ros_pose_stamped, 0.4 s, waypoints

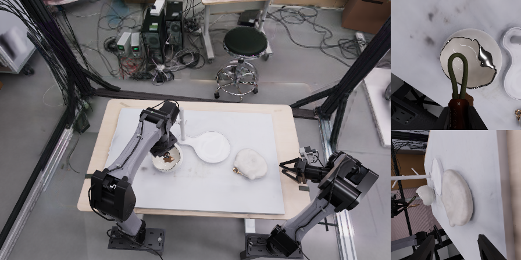R 293 -323 93, 34 83 -45, -13 -43 -89, 55. L 294 176 202, 7 6 -100, 68 -74 0, 24. Camera -104 34 1022, 52 2 -85, 5 -100 0
right_pose: {position: {x: 0.2931, y: -0.3231, z: 0.0931}, orientation: {x: -0.840, y: 0.147, z: -0.111, w: 0.511}}
right_gripper: {position: 0.0548}
left_pose: {position: {x: 0.2939, y: 0.1764, z: 0.2016}, orientation: {x: -0.931, y: -0.364, z: -0.042, w: 0.017}}
left_gripper: {position: 0.0238}

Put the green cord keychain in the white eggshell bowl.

right_pose: {position: {x: 0.2852, y: -0.3138, z: 0.0825}, orientation: {x: -0.821, y: 0.156, z: -0.095, w: 0.541}}
right_gripper: {position: 0.0537}
left_pose: {position: {x: 0.3009, y: 0.1721, z: 0.2009}, orientation: {x: -0.933, y: -0.360, z: -0.020, w: -0.012}}
left_gripper: {position: 0.0000}
